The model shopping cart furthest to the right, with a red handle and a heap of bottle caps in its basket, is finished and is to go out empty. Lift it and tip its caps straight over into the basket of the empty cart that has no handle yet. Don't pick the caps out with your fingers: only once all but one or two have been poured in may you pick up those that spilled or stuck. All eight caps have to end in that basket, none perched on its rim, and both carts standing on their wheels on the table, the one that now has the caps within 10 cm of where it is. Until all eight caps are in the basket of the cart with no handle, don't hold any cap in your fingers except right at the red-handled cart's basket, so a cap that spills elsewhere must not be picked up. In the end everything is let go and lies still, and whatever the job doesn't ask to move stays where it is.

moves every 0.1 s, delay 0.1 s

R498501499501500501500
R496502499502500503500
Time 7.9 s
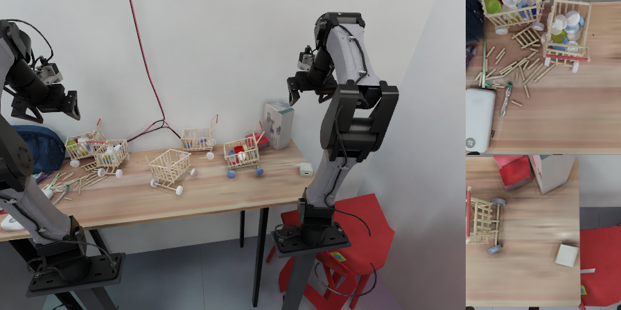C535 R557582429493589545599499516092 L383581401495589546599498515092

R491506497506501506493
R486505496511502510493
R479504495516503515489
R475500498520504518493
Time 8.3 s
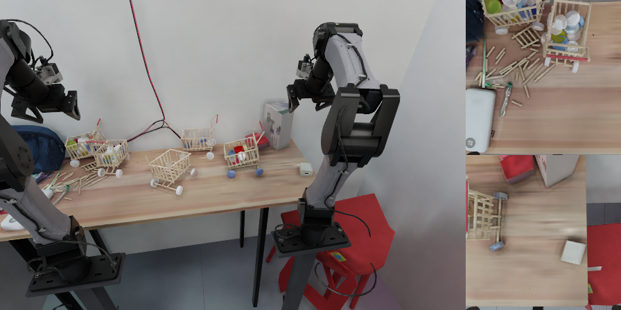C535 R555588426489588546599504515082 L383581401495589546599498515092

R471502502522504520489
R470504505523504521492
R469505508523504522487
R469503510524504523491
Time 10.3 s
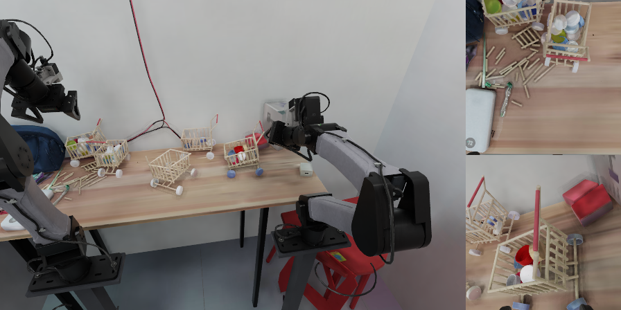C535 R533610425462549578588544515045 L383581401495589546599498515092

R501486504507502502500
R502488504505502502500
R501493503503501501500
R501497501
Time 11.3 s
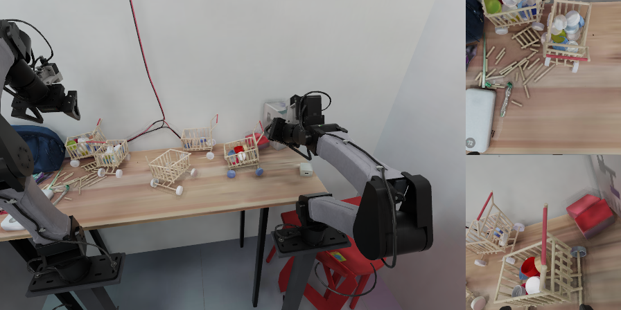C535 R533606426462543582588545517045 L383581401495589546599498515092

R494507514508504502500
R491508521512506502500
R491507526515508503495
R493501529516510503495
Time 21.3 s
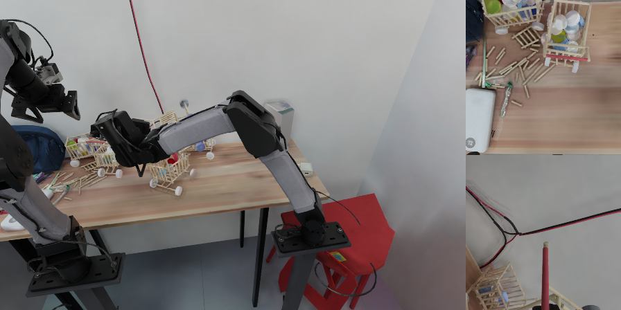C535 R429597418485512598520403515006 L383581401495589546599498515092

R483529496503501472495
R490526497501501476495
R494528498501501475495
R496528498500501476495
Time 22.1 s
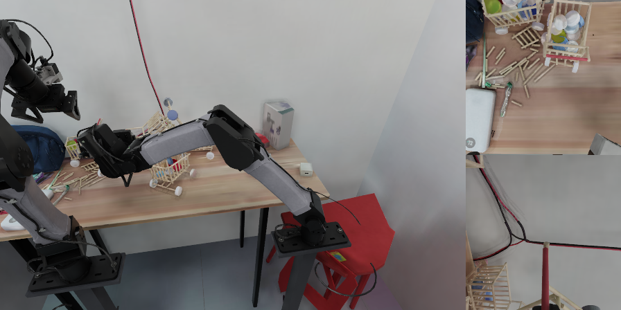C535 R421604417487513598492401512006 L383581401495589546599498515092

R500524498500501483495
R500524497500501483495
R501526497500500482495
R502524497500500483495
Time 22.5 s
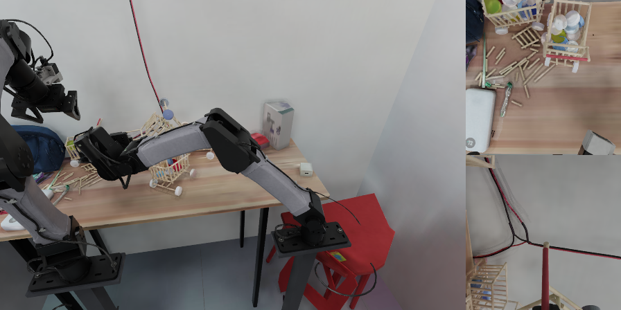C535 R419606417487513598486402511006 L383581401495589546599498515092

R504522498500501486495
R504519499500501488495
R504518499500501490495
R504517499500501490495
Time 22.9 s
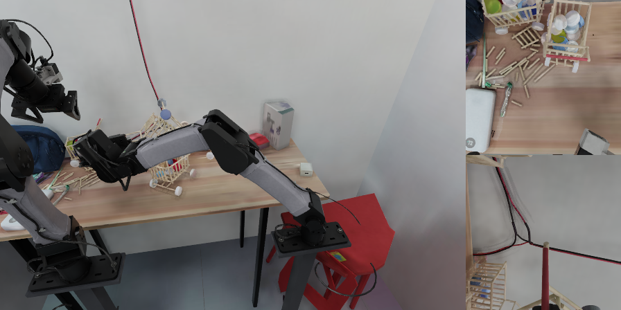C535 R419607417487514598481402511006 L383581401495589546599498515092

R504518499500501490495
R504516499500501491495
R504512499500501494495
R503506499500501497495
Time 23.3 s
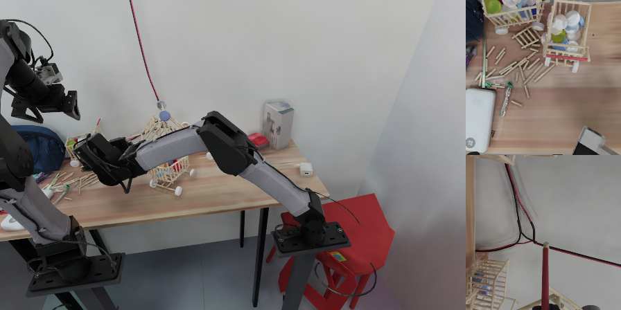C535 R420611416488515598474404511006 L383581401495589546599498515092

R503502500
R502501500
hold
hold
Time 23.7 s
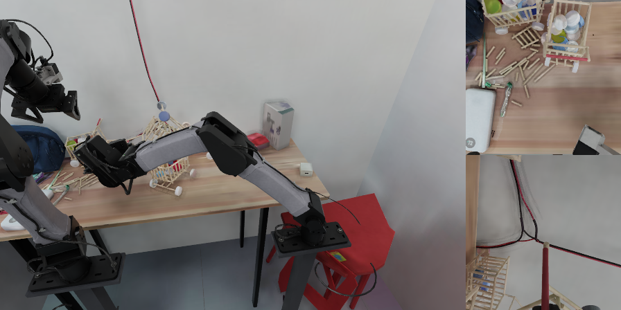C535 R420611416489515598473404511006 L383581401495589546599498515092

hold
R502494500
R503488501499500503495
R509470503498500508495
R514452504496500515495
R521435507495500522495
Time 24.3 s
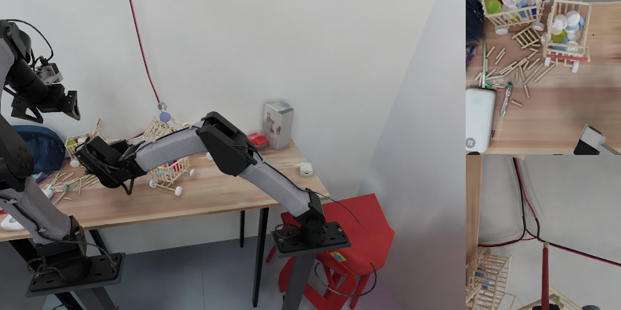C535 R421612416490516598472405513006 L383581401495589546599498515092

R526419507493500530495
R521429507494499526495
R526438511494500527495
R528449513493500526495
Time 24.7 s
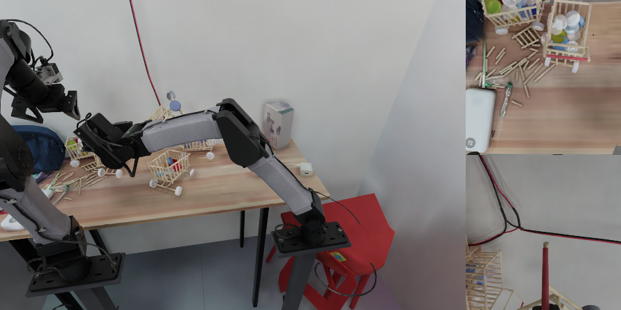C535 R427594417488517598495401516006 L383581401495589546599498515092

R533454514492500528495
R538451514491500531495
R542451514492500533495
R544453513492500534495
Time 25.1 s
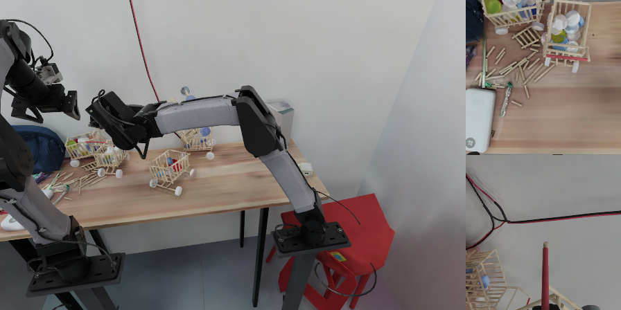C535 R437584421487520597517404522006 L383581401495589546599498515092

R544460513492500534495
R543464513493500534495
R530471509494499527495
R530473508495499528495
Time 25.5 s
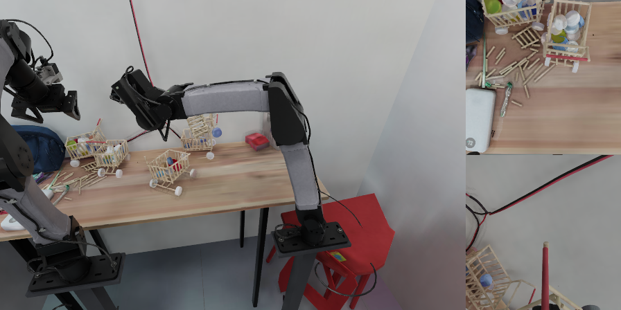C535 R451577425487523596540412526006 L383581401495589546599498515092

R532474508495499530495
R529478507496499526495
R533473509497500530495
R535472509497500533495
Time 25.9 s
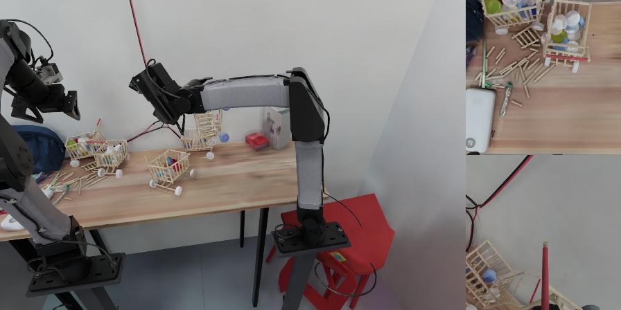C535 R460576428486525596554421528006 L383581401495589546599498515092

R529476506498499529495
R532476507498499531495
R533478507498499533495
R528481505499499529495
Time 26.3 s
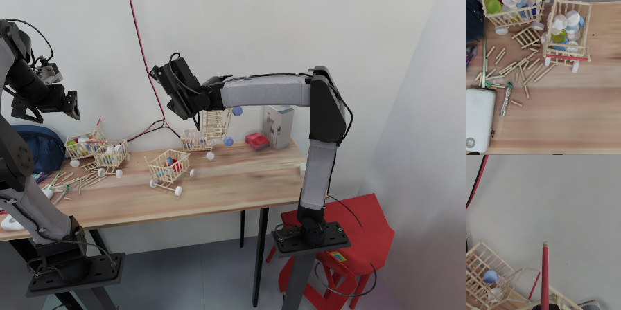C535 R471576430485526595569433529006 L383581401495589546599498515092

R530480506499499531495
R531481505499499533495
R527484504500498529495
R530484504500499531495
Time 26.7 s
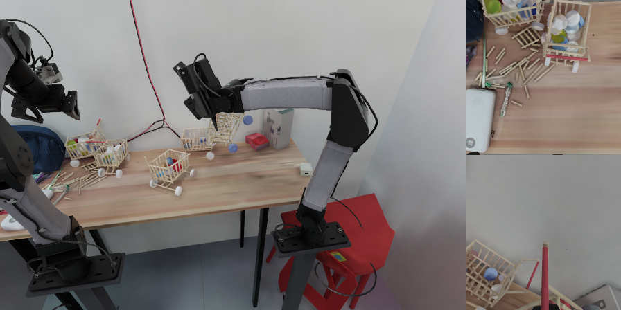C535 R483578433486527595581448527006 L383581401495589546599498515092

R530486504501498533495
R525487503501498529495
R526487503501498531495
R525488503502498533495
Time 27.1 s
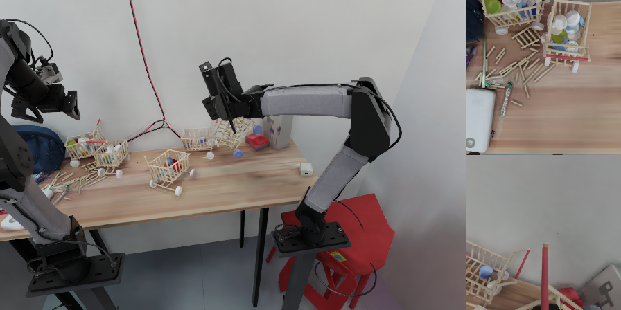C535 R493580435485526595590465524006 L383581401495589546599498515092

R522489502502497529495
R524491501503498530495
R523492501504497533495
R519492500504497530495
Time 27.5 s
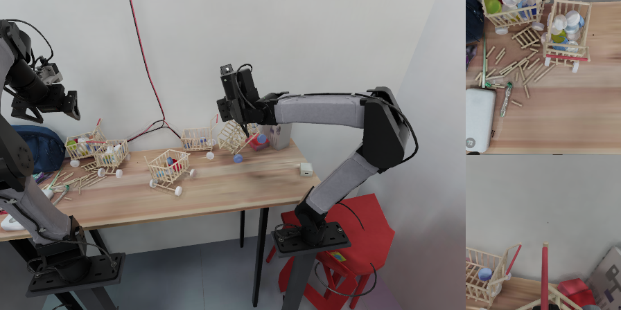C535 R504586436485527595597483520006 L383581401495589546599498515092

R519492501504497531495
R517493501505496533495
R515492500505496529495
R515495499506496530495
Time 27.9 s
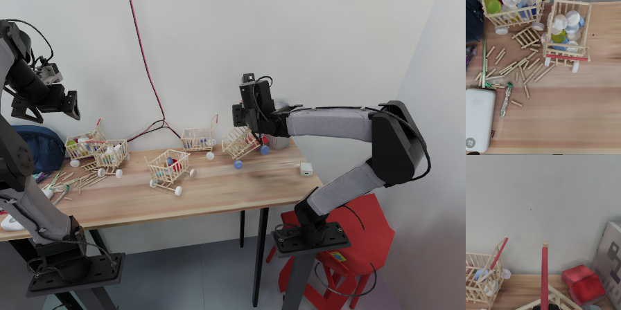C535 R514593438486527595599502514006 L383581401495589546599498515092

R513495500507495532495
R511494500507495529495
R510496500508495529495
R506495500509494529495
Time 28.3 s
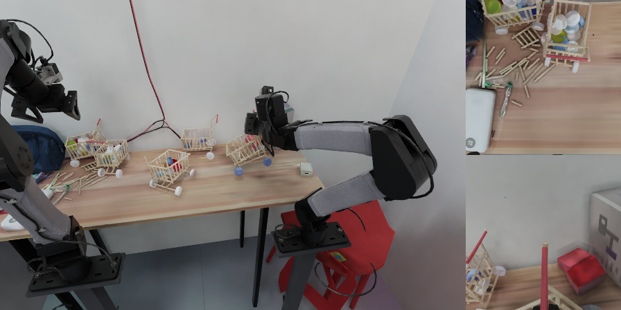C535 R521602438485527595597521509006 L383581401495589546599498515092

R508498500509494528495
R503496500510494523495
R496491500512493518495
R492492499511492513495
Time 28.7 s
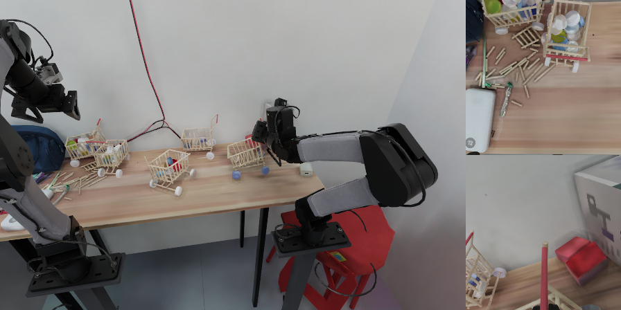C535 R527610439483524596593537507006 L383581401495589546599498515092

R492493500510493510495
R493494500508493507495
R494495499507494506495
R495496499506494504495
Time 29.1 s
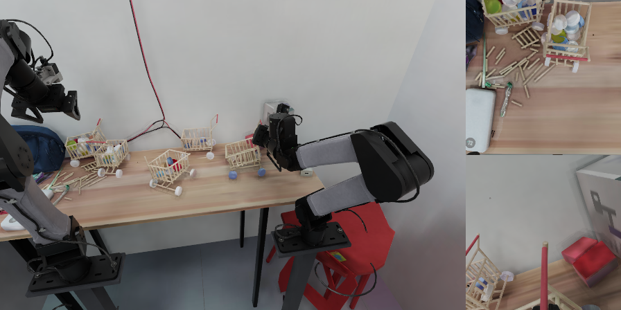C535 R526611439481519596590542509006 L383581401495589546599498515092

R495498499506494504495
R496500498505494503495
R496502498504494502495
R495500497503494502495
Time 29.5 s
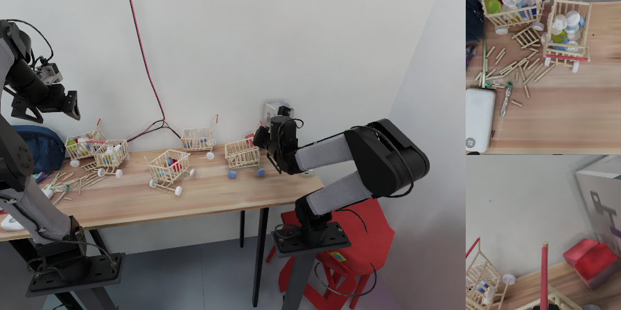C535 R527612440480517597589544510006 L383581401495589546599498515092

R495500497503494501495
R494499496502494501495
R494499496502494500495
R494499496502494500495
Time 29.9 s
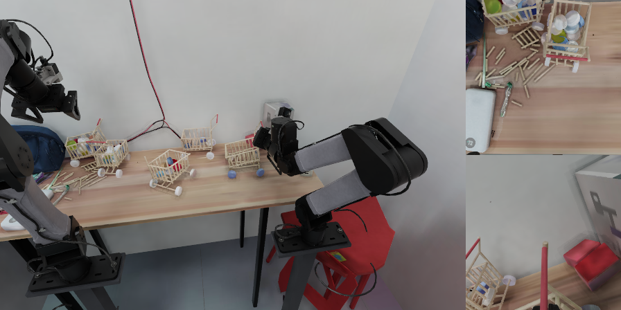C535 R527613440480516597589545511006 L383581401495589546599498515092

R494499496502494500495
R495499497502495500495
R496498498502496500495
R497498498
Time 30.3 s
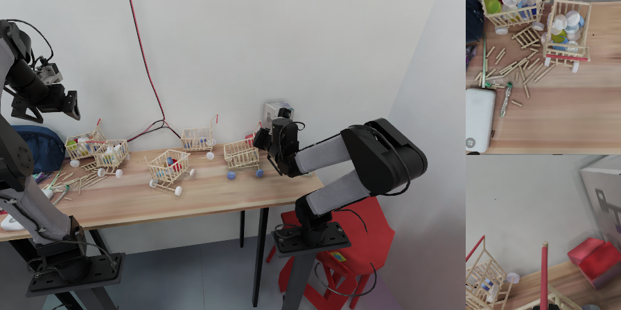C535 R526613439476515596588545514006 L383581401495589546599498515092

R499497499
R500497500
R501497500
R501497500
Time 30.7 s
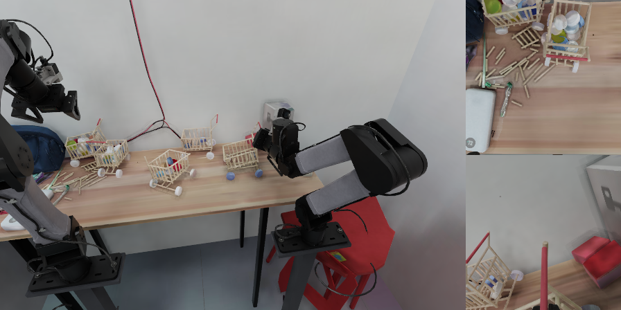C535 R525613439475515596588545516006 L383581401495589546599498515092

R501498500
R501498500
R501498500
hold
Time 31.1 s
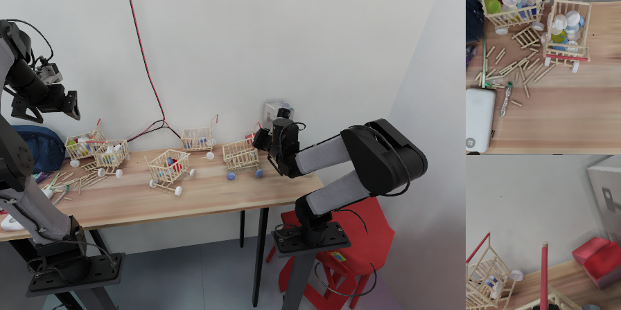C535 R525613439475514596588545517006 L383581401495589546599498515092

hold
hold
hold
R500499500500501501525
R500499500500501500525
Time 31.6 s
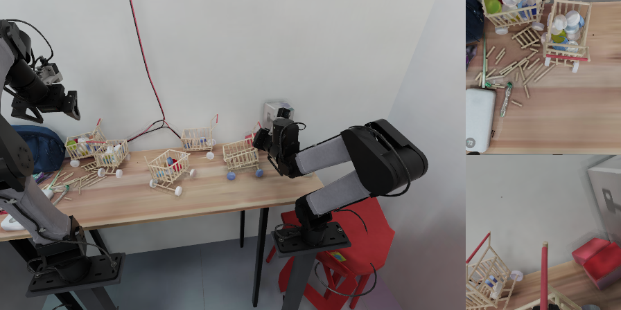C535 R525613439475514596588544517011 L383581401495589546599498515092

R501499501500501500518
R502499501
R502499501
hold
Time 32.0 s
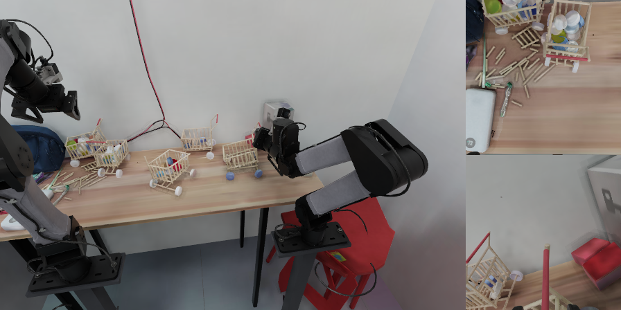C535 R525613439475514596588544516030 L383581401495589546599498515092

R503496497500500501509
R504493493499500501509
R510484486495498500516
R515479482491495499511
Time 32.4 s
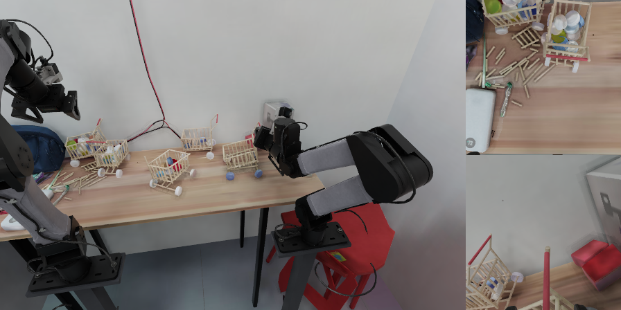C535 R527610436476513596588544516043 L383581401495589546599498515092

R516474484484492497513
R511475486479488497508
R502490488476485496508
R497504487476485496500
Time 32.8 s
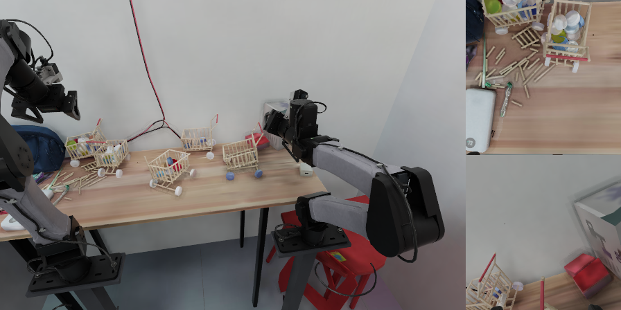C535 R537594434476520595589545513058 L383581401495589546599498515092

R491514488481486497500
R489513491487489499500
R489508494492491500500
R491501498496493501500
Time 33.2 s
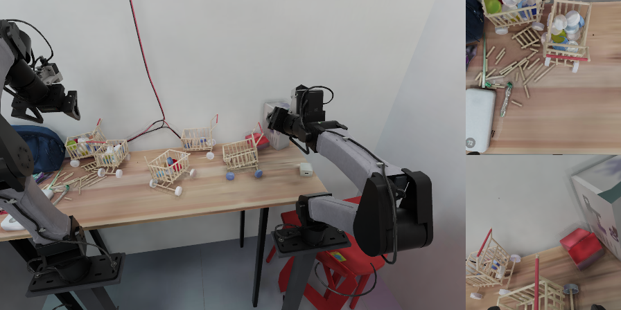C535 R536599431470535589589544513060 L383581401495589546599498515092

R492496500499495501500
R493492501500496501500
R495491501501497501500
R496492501501498501500
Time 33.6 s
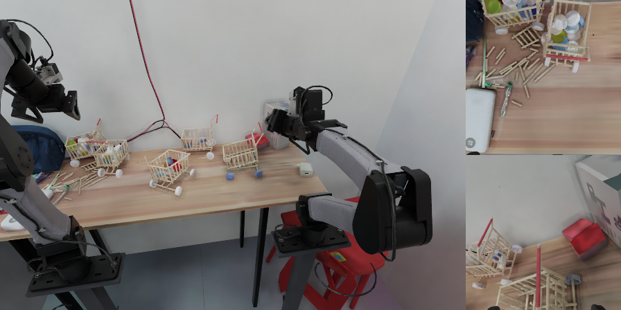C535 R535599431467537587588544515060 L383581401495589546599498515092

R498497501
R499500501
hold
hold
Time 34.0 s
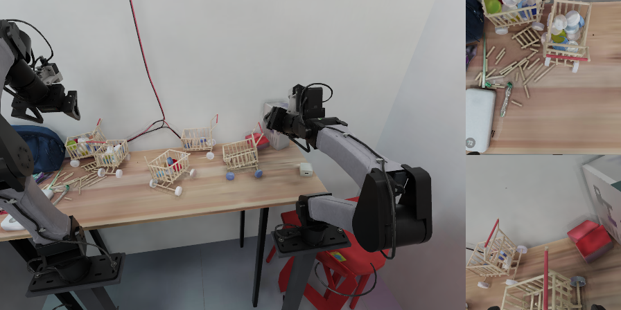C535 R534598431466536587588545516060 L383581401495589546599498515092

hold
hold
hold
hold
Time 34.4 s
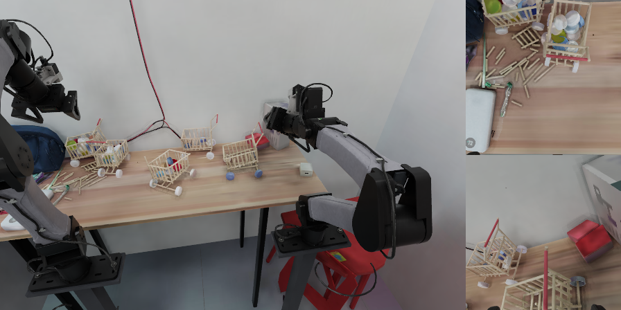C535 R534598431466536587588545516060 L383581401495589546599498515092

hold
hold
hold
hold
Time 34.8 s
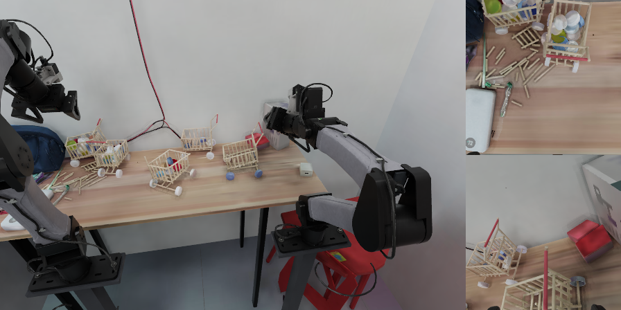C535 R534598431466536587588545516060 L383581401495589546599498515092

hold
hold
hold
hold
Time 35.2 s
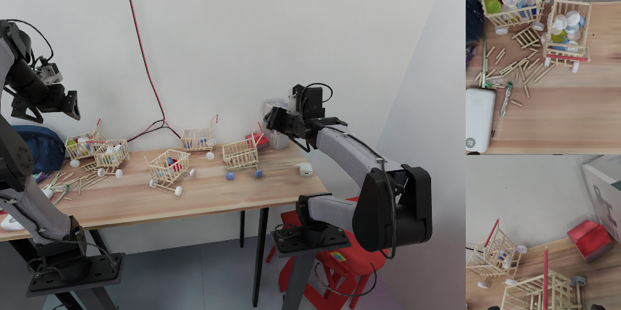C535 R534598431466536587588545516060 L383581401495589546599498515092

done
